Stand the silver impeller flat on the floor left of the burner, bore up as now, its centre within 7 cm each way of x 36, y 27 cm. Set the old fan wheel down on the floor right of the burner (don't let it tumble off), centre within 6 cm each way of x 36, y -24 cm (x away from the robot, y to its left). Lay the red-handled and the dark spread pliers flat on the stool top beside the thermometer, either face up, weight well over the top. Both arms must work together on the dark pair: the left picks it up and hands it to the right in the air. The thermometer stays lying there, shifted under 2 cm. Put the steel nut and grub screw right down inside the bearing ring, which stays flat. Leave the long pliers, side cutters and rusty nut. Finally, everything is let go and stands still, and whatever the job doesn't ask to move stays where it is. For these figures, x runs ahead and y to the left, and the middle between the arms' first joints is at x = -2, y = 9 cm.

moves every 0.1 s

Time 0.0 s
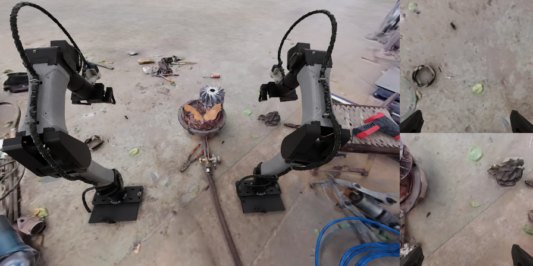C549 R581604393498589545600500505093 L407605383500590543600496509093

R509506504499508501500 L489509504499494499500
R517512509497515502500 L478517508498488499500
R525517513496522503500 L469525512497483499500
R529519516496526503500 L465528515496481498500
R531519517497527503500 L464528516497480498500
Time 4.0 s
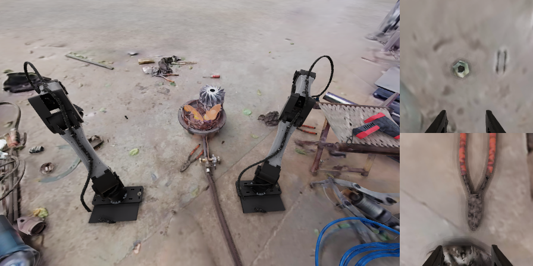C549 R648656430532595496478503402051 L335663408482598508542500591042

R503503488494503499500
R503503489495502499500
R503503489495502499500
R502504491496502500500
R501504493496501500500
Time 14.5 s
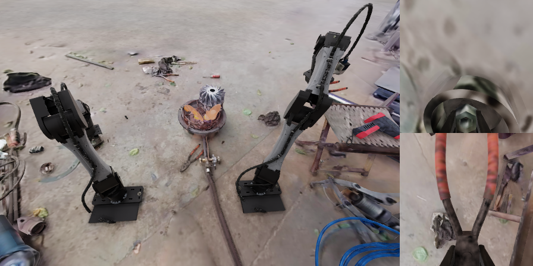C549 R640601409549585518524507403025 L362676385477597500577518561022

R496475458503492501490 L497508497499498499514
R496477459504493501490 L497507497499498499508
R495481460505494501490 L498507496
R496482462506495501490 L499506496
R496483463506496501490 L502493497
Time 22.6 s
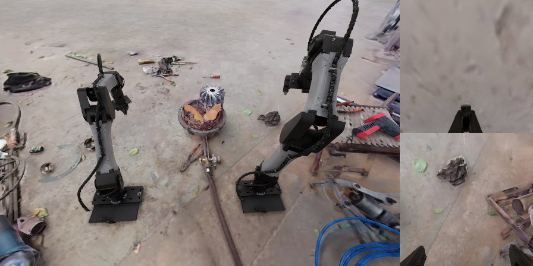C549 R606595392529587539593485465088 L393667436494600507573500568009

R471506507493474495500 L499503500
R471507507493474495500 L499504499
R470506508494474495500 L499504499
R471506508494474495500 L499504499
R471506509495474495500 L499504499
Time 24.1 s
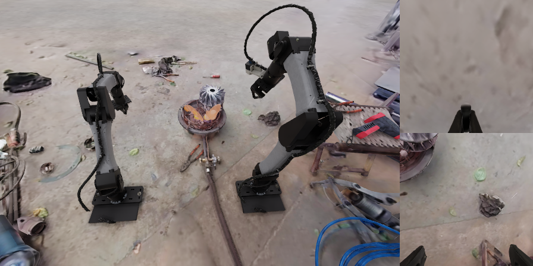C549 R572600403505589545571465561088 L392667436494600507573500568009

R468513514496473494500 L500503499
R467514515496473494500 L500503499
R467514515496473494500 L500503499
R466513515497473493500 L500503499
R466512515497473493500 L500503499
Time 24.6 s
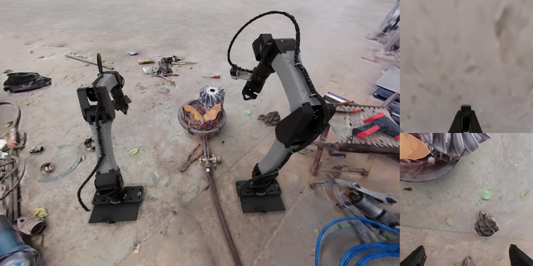C549 R559604408497591542540462583088 L392667436494600507573500568009

R465510515498473494500 L500503499
R465509515499473494500 L500502499
R465509515499473494500
R464510515499473494500
R463511515499473494500
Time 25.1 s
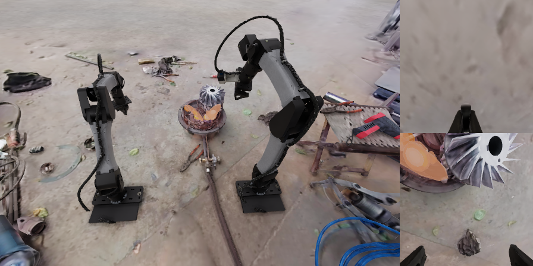C549 R547607413491591541507460591088 L393667436494600506573500568009

R462512514499473493500
R464512513499474494500
R468511511499477494500
R473510509498481495500
R482508506498487497500
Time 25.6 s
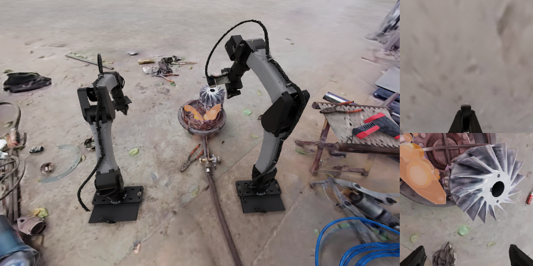C549 R535609418486591539478459588088 L393668436494600506573500568009

R484508504497489498500
R486510502497490498500
R485510502497491498500
R484511502496491498500
R485510503496492498500
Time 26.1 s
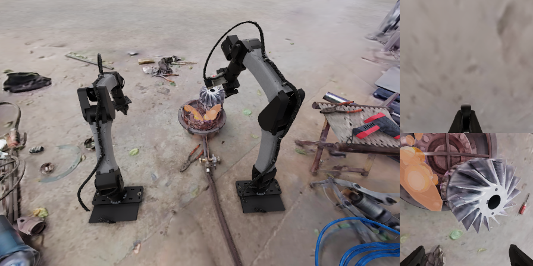C549 R532610419484591539467458585088 L393668436494600506573500568009

R486510503496492498500
R487511501496492498500
R489511499495494498500
R491510498495496499500
R494509498495498499500
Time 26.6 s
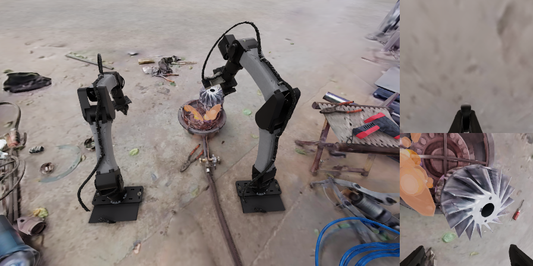C549 R529610421483591539461458582088 L393668436494600506573500568009

R495510496495498499500
R495510496495499499500
R496510496495499499500
R496509497495499499500
R498507497496500499500
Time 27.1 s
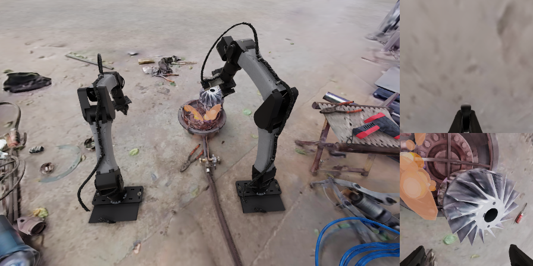C549 R528612420483592536460461583088 L393668436494600506573500568009

R500503498
R500500498
hold
hold
hold
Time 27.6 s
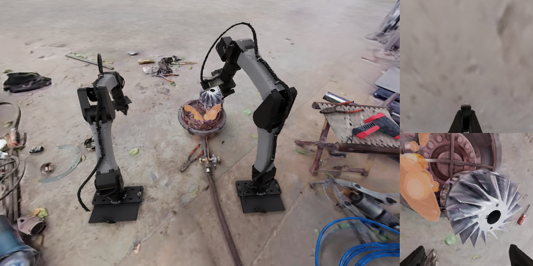C549 R528613420484593534459462583088 L393668436494600506573500568009

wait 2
R501512508498501500500 L494497488500502499500
R502525515496502499500 L488494475501503498500
R501531518495502499500 L484487467503504497500
R500533518496502499500 L478471471508504497500
R501528515 L476463479513505498500
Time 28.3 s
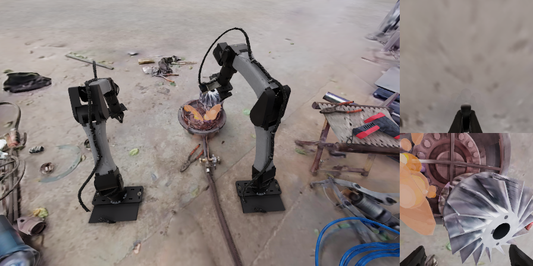C549 R527621423485594529459467585088 L388670421497600499574503567009

R501522512 L479467479513506498500
R500519512 L483476476511506497500
R500519512 L484482474510506496500
R500519512 L483484474511505497500
R500519512 L482483474511505497500
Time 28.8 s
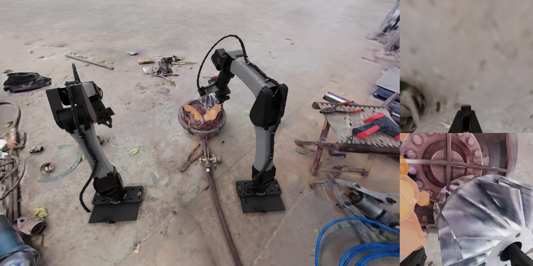C549 R526627426485594530460467585088 L380666406502600504575496565009

R501516509 L482482475512504498500
R502513505 L481483477512504498500
R501508503 L482486475512504499500
R501507503 L482489474512504499500
R501507503500500500490 L482490474512503499500
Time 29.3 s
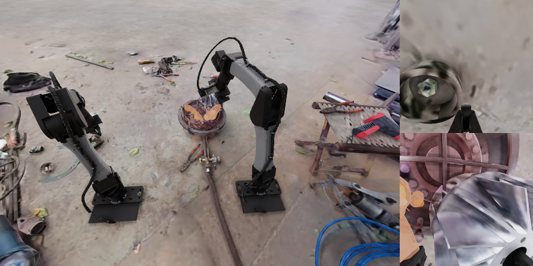C549 R526629427486594530460467585088 L373665392505600509575491566009

R501507503500500500490 L482490476512503500500
R500507501499500500494 L487489488511503501500
R501506499498500500489 L494488500510504502500
R501504498498500500490 L498488509509504502500
R501505497498499499479 L500488511508504501500
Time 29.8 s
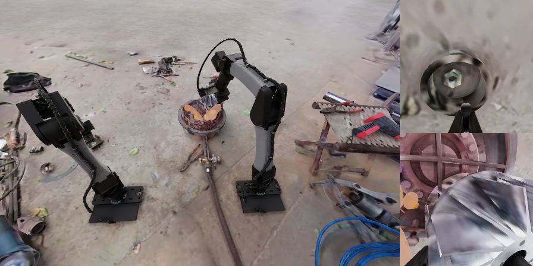C549 R526630428485594532461465585077 L368666383506599513574487565009

R501505497498499499480 L500488510507503501500
R502496495498499499480 L500488509507502501500
R503488493 L500488509507502501500
R503481492 L500489508506501501500
R503476492 L500492506504501501500
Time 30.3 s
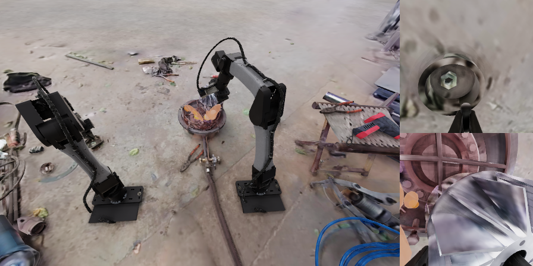C549 R526630428486594530461467586077 L368663385506598518576484563009

R504473490 L500497504
R504473490 L499499502
R504471490
R504468490503499501490
R504466491504499501490
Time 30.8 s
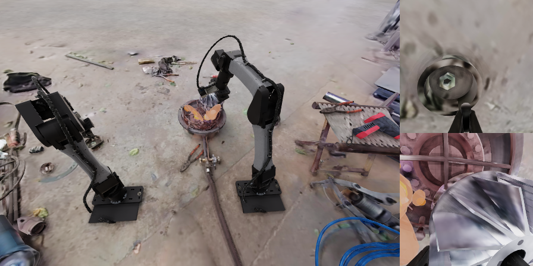C549 R526629427487596526461471587074 L368663385506598519576483563009

R504464492505499502490
R503462494506500502490
R502461495507500503490
R501462497508500503490
R501463500509500503490
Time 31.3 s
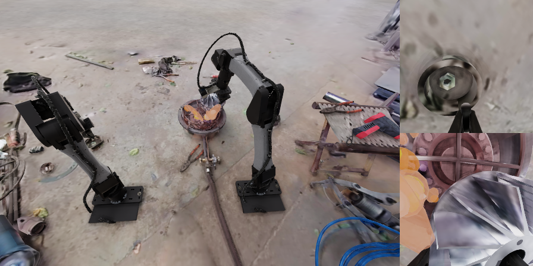C549 R528628424489597521460476588073 L368662385506598520576483563009

R500464502510500504490
R500464503511500504490
R500465503511500504490
R500465503511500504490
R500465503511500504490
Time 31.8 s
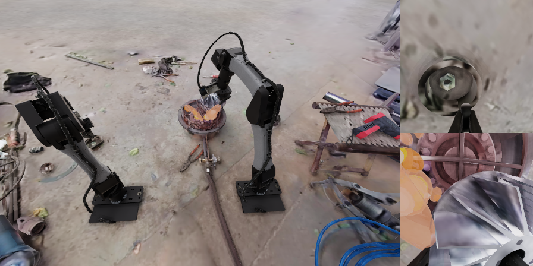C549 R528628423489597520460477589073 L368662386505598520576483563009

R499466504511500504490
R498468508512500505490
R497471510512500505490
R497476510511500504490
R496483510509500503490
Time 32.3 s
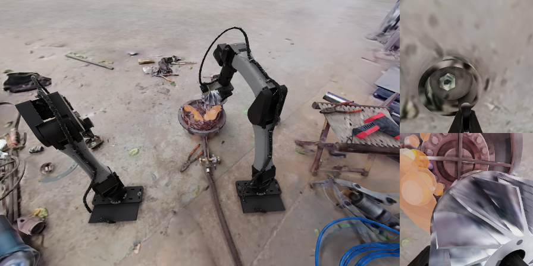C549 R529622422488596524460473588073 L368662386505598520576483563009

R496492510506500502490
R497499510504500501490
R498503508
R499504506
R499505504
